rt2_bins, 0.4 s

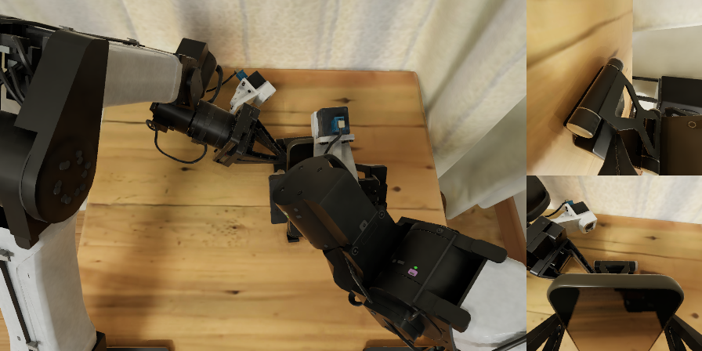R 252 -65 103, 75 8 -66, 11 -99 0, 95. L 307 -18 41, -26 -89 -36, -11 -35 93, 0. Camera 60 19 564, 38 -2 -92, 0 -100 2

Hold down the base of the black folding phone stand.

0 128 128 128 128 128 128 0 128 128 128 128 128 128 255
